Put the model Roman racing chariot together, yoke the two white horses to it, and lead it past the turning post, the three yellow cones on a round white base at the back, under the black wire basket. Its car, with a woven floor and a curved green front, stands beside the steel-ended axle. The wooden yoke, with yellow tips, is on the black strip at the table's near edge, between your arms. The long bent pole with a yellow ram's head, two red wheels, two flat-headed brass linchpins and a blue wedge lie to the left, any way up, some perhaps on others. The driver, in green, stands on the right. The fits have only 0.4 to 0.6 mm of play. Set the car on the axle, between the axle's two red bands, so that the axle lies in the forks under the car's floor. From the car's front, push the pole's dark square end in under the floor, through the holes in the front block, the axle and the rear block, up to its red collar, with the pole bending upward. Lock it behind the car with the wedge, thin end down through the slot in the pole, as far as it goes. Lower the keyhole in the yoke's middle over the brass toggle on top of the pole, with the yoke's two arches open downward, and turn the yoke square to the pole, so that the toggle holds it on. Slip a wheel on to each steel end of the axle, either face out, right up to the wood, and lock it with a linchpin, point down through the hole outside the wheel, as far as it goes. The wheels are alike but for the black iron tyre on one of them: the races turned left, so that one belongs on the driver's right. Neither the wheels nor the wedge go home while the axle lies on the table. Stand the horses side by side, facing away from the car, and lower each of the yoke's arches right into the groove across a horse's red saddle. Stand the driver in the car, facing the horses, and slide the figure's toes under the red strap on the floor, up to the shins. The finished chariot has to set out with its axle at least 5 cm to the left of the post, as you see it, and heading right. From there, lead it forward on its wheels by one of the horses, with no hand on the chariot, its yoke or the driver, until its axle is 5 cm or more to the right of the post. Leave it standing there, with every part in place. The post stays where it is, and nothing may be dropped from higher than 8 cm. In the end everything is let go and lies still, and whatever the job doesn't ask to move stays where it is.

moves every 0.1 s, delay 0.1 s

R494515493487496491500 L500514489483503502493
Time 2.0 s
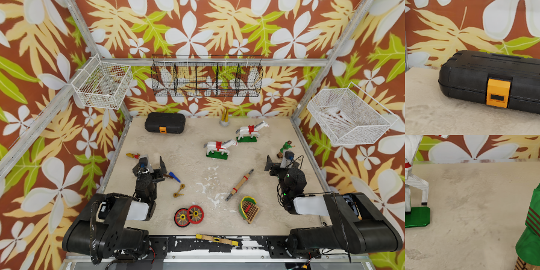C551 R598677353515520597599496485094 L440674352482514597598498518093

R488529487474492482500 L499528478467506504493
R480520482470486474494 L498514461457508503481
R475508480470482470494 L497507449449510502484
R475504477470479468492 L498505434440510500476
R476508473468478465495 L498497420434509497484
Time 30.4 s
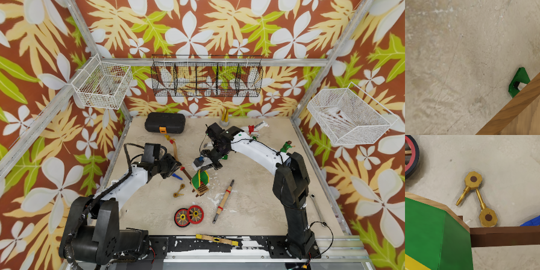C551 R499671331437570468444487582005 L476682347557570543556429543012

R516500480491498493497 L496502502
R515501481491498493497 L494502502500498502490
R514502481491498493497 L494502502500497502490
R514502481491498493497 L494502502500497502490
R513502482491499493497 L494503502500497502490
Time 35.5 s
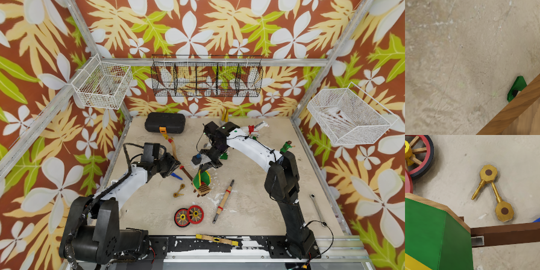C551 R499672331443572461442499582005 L474682349555571545556429543011

R497495504505496511497 L504499497
R497494505505497509497 L504497499
R497492507505498506497 L504496500
R495491508505499505497 L504496500
R494491509505499504497 L504496500
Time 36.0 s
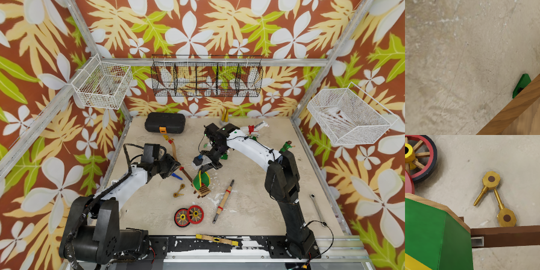C551 R499673330441569458440498580004 L474683348555571544557430543011

R492492512505499505497 L503496501
R489493514506499505497 L501497502
R489496514506499506497 L500498502
R490497512506499506497
R491497512506499506497
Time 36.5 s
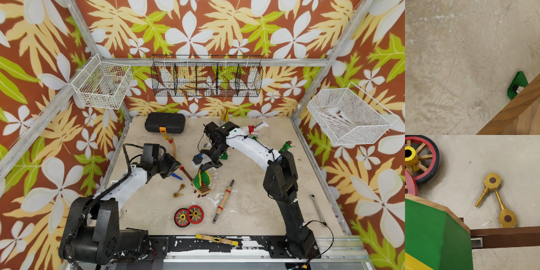C551 R499672331442570457440500580004 L475682348556570544555429543011

R491497512506499506497
R491497512506499506497
R490498511506499506497
R491499510506499506497
R493499508505499505497
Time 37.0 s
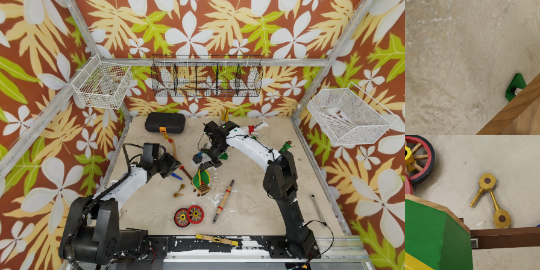C551 R499671332441569459440497580004 L474681348556570545555429544012

R495500505503499503497
R497500503
R498500501
hold
hold
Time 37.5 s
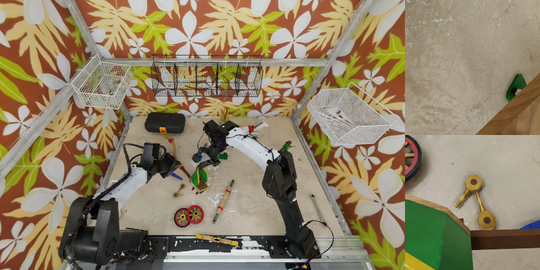C551 R497671334439569461440492580004 L474681348555570545555429544012

hold
hold
R501500498496501498497
R501500498494503496497
R499500500494502496497
R498500501494502496497
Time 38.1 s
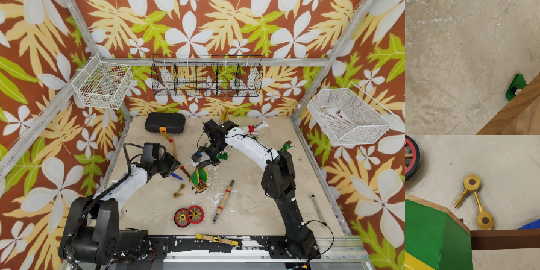C551 R497671335439569461440493580004 L475681348555570545555429543011

R497500503496502497497
R497500502497502498497
R499500501498502498497
R500500500498501498497
R501500499498501498497
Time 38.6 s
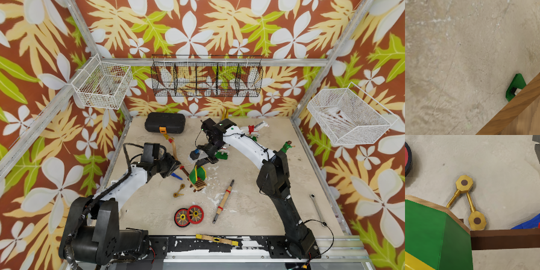C551 R495671337439569460441494580004 L475681348555570545556429543012

R501500499498501498497
R502500498498501498497
R502500498498501498497
R502500498498501498497
R502500499
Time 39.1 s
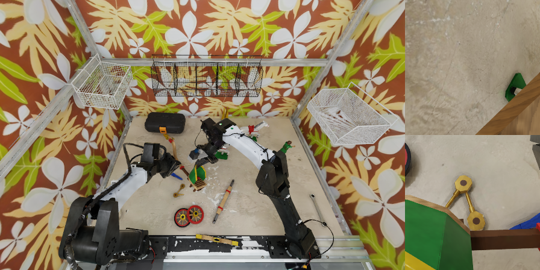C551 R495671337439569460441494580004 L475681348556570545555429543011

hold
hold
L499501499
L499501500
L499501500
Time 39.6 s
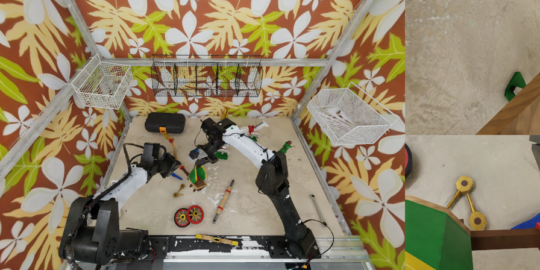C551 R495671337439569460441496581004 L475681348556570544555428543011

hold
L499501500499499500526
L499501500499499500526
R501503500 L499500500500500500520
R504508500501500497497 L501498502
R504509500501500496497 L501496503
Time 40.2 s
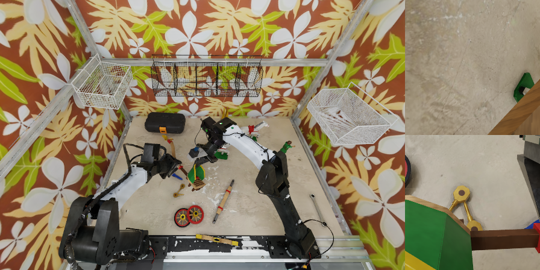C551 R494669337437566459442495581004 L474683347554572543556431545036

R504509500501500496497 L502497503
R504508500501500497497 L496490492499501499500
R504507501501500497497 L490484480495503499500
R504505501502500497497 L484471471495504498500
R502501502 L480457469496504498500
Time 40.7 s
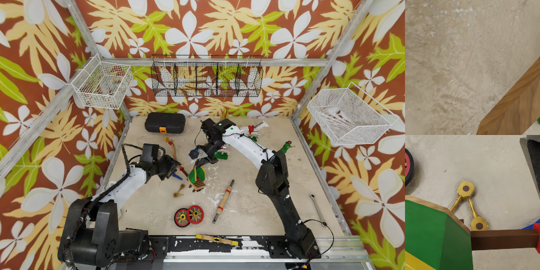C551 R494671336439567458442497581004 L472682344554574540557433547036

R512505496510496491497 L481448474500504497500
R522509491517492484497 L482447475501503497500
R528507485522489480497 L486457484502502497500
R528499481525486479497 L490464493504501498500
R526493481526486481497 L497476497503501498500
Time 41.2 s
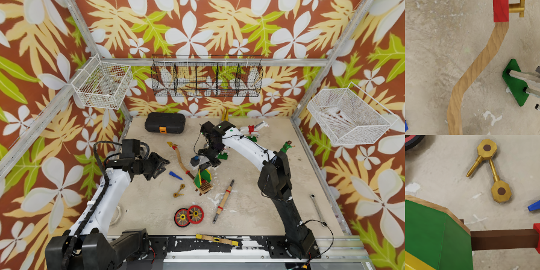C551 R500676334454581464436498577004 L462666339554572542556431546036

R526494483526487482497 L501483498503501498500
R527497485526488482497 L502487498503501498500
R526498488526488483497 L502487499503501498500
R524498490526489484497 L502487499503501498500
R522497490526489486497 L502487499503501498500
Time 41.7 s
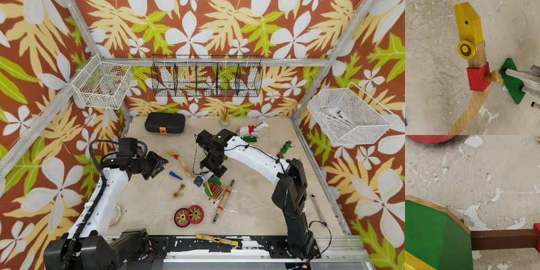C551 R510675323480596483423495564004 L462664338555572542556431546036

R517501492522491489497 L501488500503501499500
R511504493519492493497 L501491501
R506510497511496496497 L500496501
R504514499504498498497
R501508503
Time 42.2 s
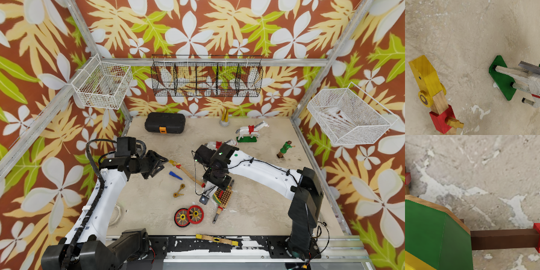C551 R515679316493600498416496554004 L462661338556570543556429543036

R500503503
R499500503
R500499503
R501499503
R502499502
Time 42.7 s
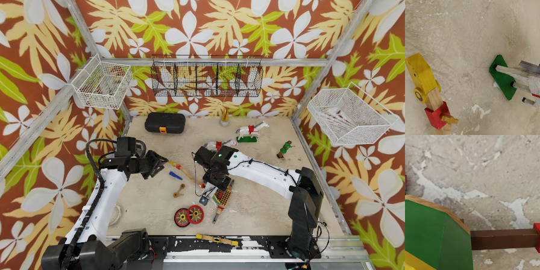C551 R515680317493600499416495554004 L462661338556570543556429543036

R501499502
R501499502
R501499502
hold
hold
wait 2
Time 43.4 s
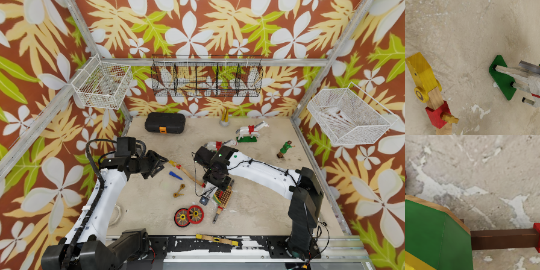C551 R515680317494600500416495554004 L462661338556570543556429543036

hold
R500501502
R500503504501500501497
R500504504
R501505502
R502505501
R502503501
R502501501
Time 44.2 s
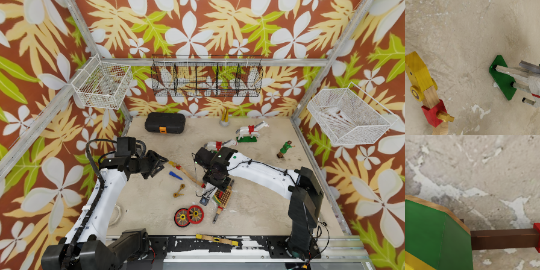C551 R515682317493600500415494553004 L462661338556570543556429543036

hold
R501499501
R501498501
R501498501
R501499501
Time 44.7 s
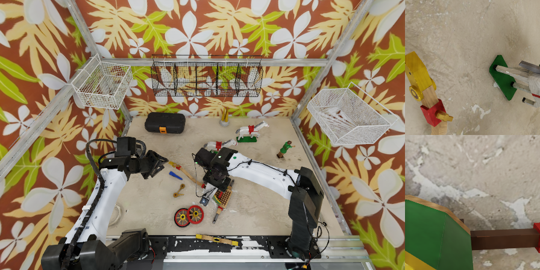C551 R515682317493600500415494553004 L462661338556570543556429543036

hold
hold
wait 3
R499502499
R498504497
R498506498
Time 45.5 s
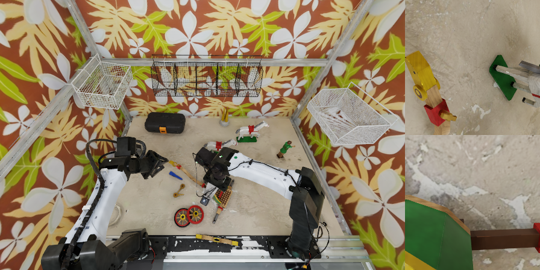C551 R516682318493600501416494553004 L462661338556570543556429543036

R497506499
R496506501
R496507501
R497510500
R497512499
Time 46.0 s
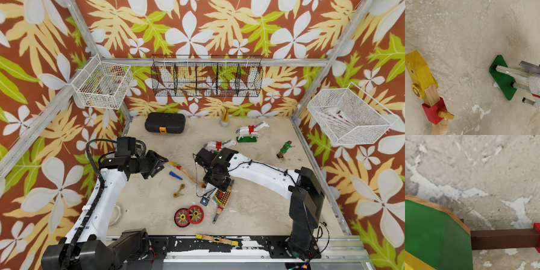C551 R516683318492600501416493553004 L462661338556570543556429543036

R498513499
R499512498
R500509499
R499506499
R499503499
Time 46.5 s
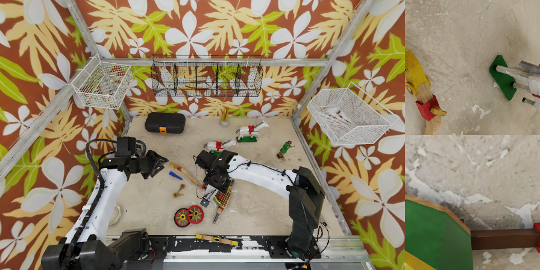C551 R516687317492600501416493553004 L462661338556570543556429543036

R498503498
R499503499
R499503499
R499503499
R499503499
R499502499
R499502500
R499502499
R500502499
R499502500
R499502499
R499502499
R500505500499500499497 L498509502490494504500
R500508501498501498497 L495519503480488509500
R500507501 L494528506470482515505
R500505501 L495534504464480519505
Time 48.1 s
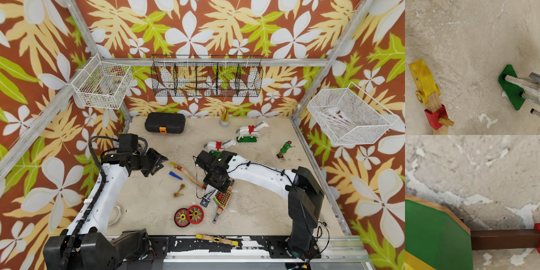C551 R516687317493600501416494554004 L461663341550577540557436551037

R500505501 L493535505463478523506
R500505501 L491534504464477526500
R500505501 L491531503468478528505
R500504501 L492528503472480530500
R500504501 L495527503478485525505
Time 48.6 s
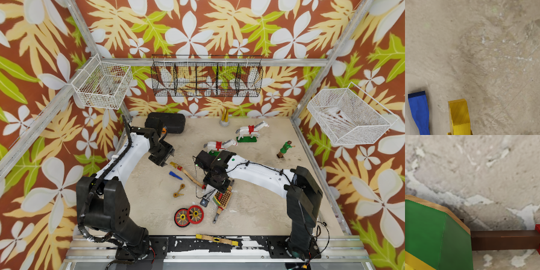C551 R516687318494600500416495554004 L464674351520597515557476579046

R501504500 L497526504483488521500
R500504500 L497527500490492513500
R500504500 L499527499495496506500
R501504499 L498527495497497503500
R501504499 L498531492497498502500
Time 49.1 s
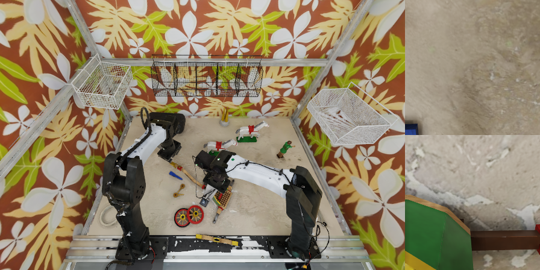C551 R516688318494600500416495554004 L465683357503600506552494585050

R501504498 L497531487494498502500
R501504498 L497529483492498503500
R501504498 L497521484492498503500
R501504499 L498515485493499503500
R501504499 L497511485494498503500
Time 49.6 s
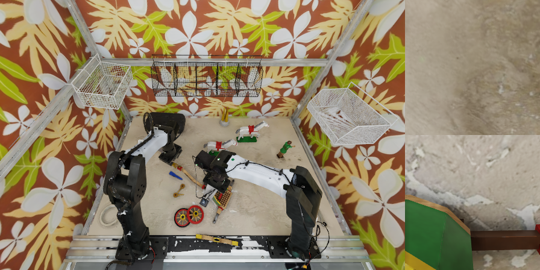C551 R516688318494600500416495554004 L465690357503600505552494585050

R501504499 L497510485494498503500
R501504498 L497510484493498503500
R501504498 L497510484493498503500
R501504498 L497508486494499502460
R501503499 L498506488495499502460
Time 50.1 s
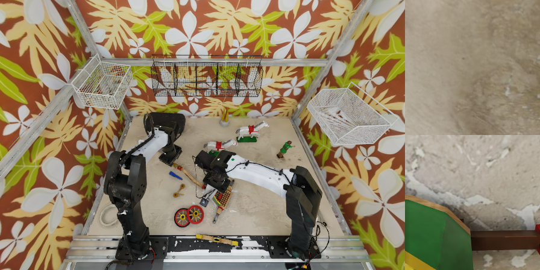C551 R516688318494600500416495554004 L465691356502600504552496585040

R501504499 L498503493497499501470
R501504498 L501502497499499500486
R500504498 L502502499499499499487
R500504498 L503502501500499499487
R500504498 L503502501500499499487
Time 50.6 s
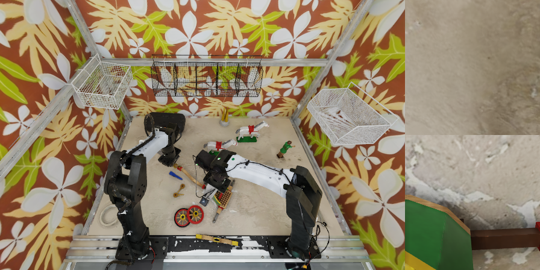C551 R516687318494600500417495555004 L464692353499600500552501585014

R500504498 L501500497
R500504498 L500499493
R500504498 L500499490501498499490
R500504497 L502497488
R500504497 L507497489
R499504496 L512497490
R499504496 L516498489
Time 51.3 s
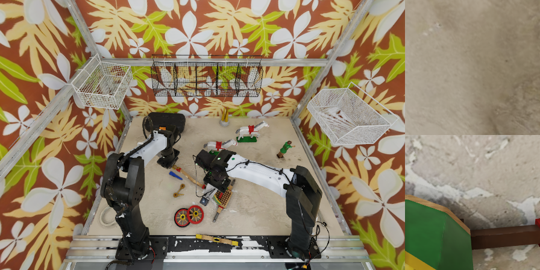C551 R516687319495600501417495556004 L462692351497600501550500587013

R499504496 L519498488499500497490
R499504496 L522498487498500496490
R499504496 L525498486498500495490
R499504496 L524498487498501495490
R499504496 L523498487498501495490
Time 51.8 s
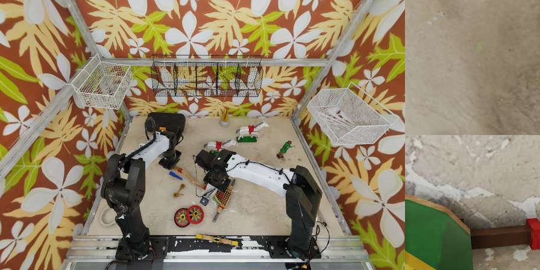C551 R517687319495600501417495556004 L464692349495600502550501586013

R498504496 L521498488498501494490
R498504496 L519498489498501494490
R498504496 L518498489497501494490
R498504496 L518498489497501494490
R498504496 L518498489497501494490
R498504496 L518498489497501494490
R498504496 L517498489497501494490
R498504496 L517498489497501494490
R498504497 L517498489497501494490
R498504496 L517498489497501494490
R498503497 L517498489497501494490
R498504496 L517498489497501494490
R498504496 L517498489497501494490
R499503498 L513498492497502494490
R501503499499501501497 L509498495496503494490
R501503499 L506498498496503494490
R501503498 L503497501496503494490
R500503497 L502497502497503494490
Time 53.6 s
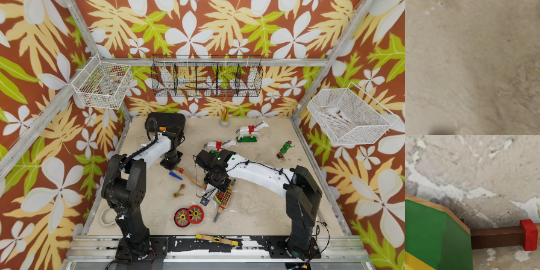C551 R517687318495600500417496555004 L465692349494600502551501586013

R500504497 L502497503497503494490
R501504498 L502496502498502494490
R501504498 L502496502498502494490
R501504498 L501496501498502495490
R501504498 L501496501498502495490
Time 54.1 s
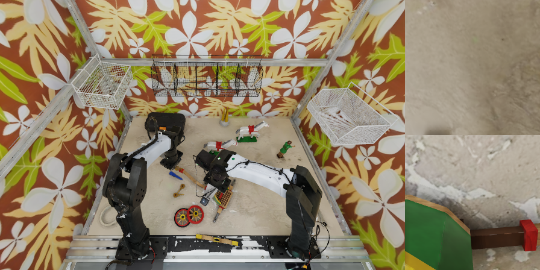C551 R517687318495600500417496556004 L465692350495600502552501586013

R501504498 L501496501498502495490
R501504498 L501496501498502495490
R501504498 L505498499499501496490
R501504498 L509500498
R501504498 L510499496
R501504498 L512498494
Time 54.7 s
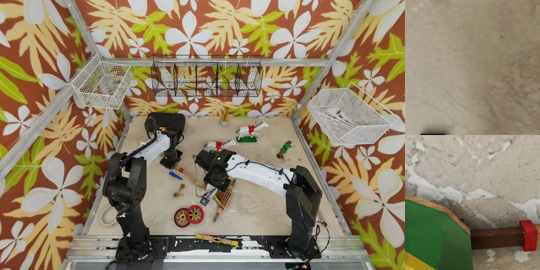C551 R517687318495600500417496556004 L466692350498600500552501585014

R501504498 L512497494
R501504498 L513496494
R501504498 L514498494
R501504498 L516500493
R501504498 L517500491
R501504498 L518501489
R501504498 L519499488
R501503498 L520497488
R501503498 L519497488
R501503498 L518498489
R501503498 L517498489
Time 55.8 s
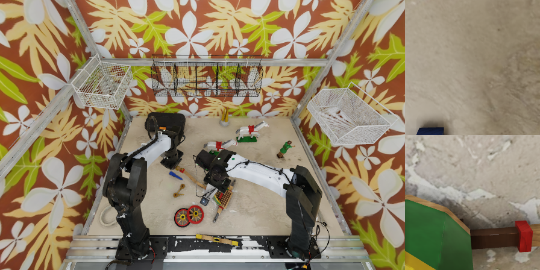C551 R517688318495600500417496556004 L467692349497600501553501585013

R501503498 L515498490
R501503498 L514498490
R501503498 L514498490
R501503498 L512498492
R501503499 L508498495
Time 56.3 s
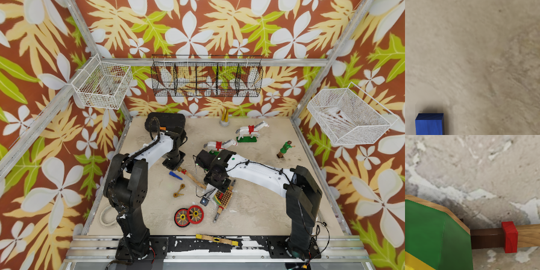C551 R517688318495600500417496556004 L469692348498600500553501585014

R501503499 L503497497
R501503499 L502497498
R500503499 L502497499
R500503498 L502497499
R500503498 L502497499
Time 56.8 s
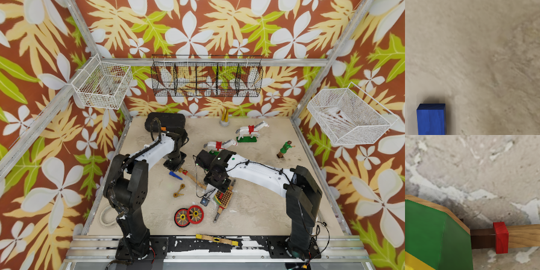C551 R517688318495600500417496555004 L470692347498600500552501585013

R500503499 L502498500
R501503499 L502498500
R501503499 L501498500
R500503499 L501498500
R500503498 L501498500
R500503499 L501498500
R500503499 L501498500
R501503499
R500503499
R500503499
R500503499
R500503499
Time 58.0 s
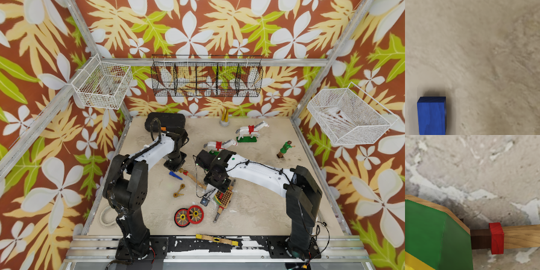C551 R517688318495600500417496555004 L471692346499600500552501585014

R500503499 L499499502
R500503499 L498500502
R500503499 L498500502
R500503499 L504500499
R500503499 L508500497501499501490
R500503499 L509500497
R500503499 L509500496
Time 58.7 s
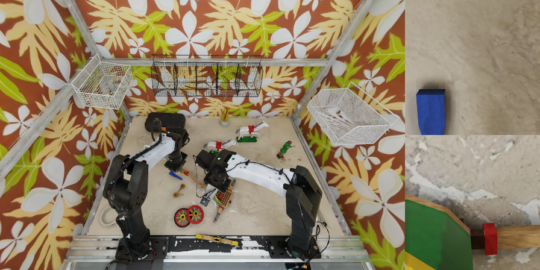C551 R517688318495600500417496555004 L473692345500600499552501585014

R500503499 L506500498
R500503499 L505500499
R500503499 L505501499
R500503499 L506501498
R500503499 L508502497501500501490
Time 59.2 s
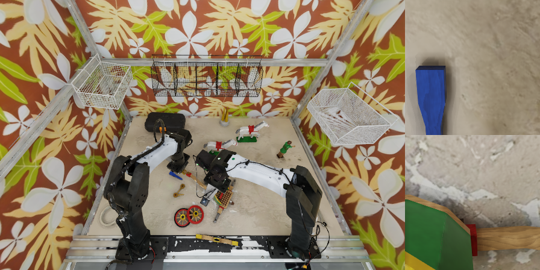C551 R517688318495600500417496555004 L475691343501600499552501585013

R500503499 L508502498
R500503499 L508502498
R500503499 L508502498
R500503499 L508503498
R500503499 L508503498
R500503499 L508503498
R500503499 L508503498
R500503499 L508503498
R500503499 L508503498
R500503499 L508503498
R500503499 L508503498
R500503499 L508503498
R500503499 L507503498
R500503499 L508503498
R500503499 L508503498501500501524
R499503499 L507503499501500501524
R499503499 L505503499501501502519
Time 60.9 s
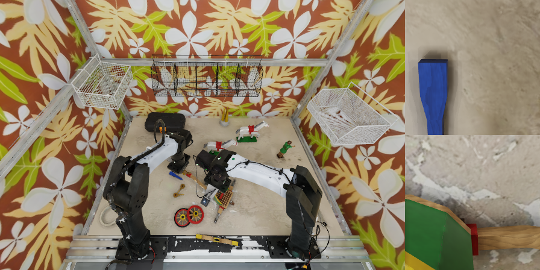C551 R517688318496600499416497555004 L477691343503600499551500586026

R498503500 L495504501501502505500
R499503500 L484505506502501508500
R499503500 L482505507503501508500
R499503500 L479493502500501508500
R499503500 L479480497497502508500
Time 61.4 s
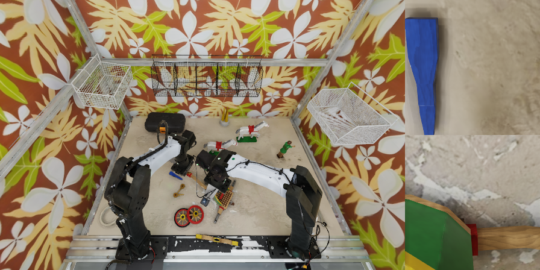C551 R517688318496600499417497556004 L481691341505600498551499586036

R499503500 L482466496497504506500
R499503500 L485455498499507504500
R503493497499499499497 L484452491501517501500
R508483494498499497497 L481451484502526500500
R504474491498500498497 L478449471504538498510
